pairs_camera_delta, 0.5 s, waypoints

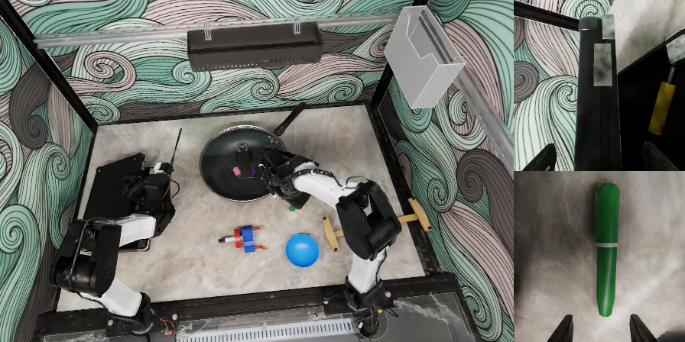R 124 88 998, 20 32 93, 76 54 -35, 43. L -391 43 980, -70 -38 61, 43 46 78, 67. Camera 968, -3 -52 -86

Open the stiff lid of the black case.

R: position x=+0 y=+0 z=+0 rotation rx=-0.1 ry=-0.1 rz=+0.0 grip=-1 | L: position x=+0 y=+0 z=-1 rotation rx=-0.3 ry=-0.2 rz=-0.3 grip=-43
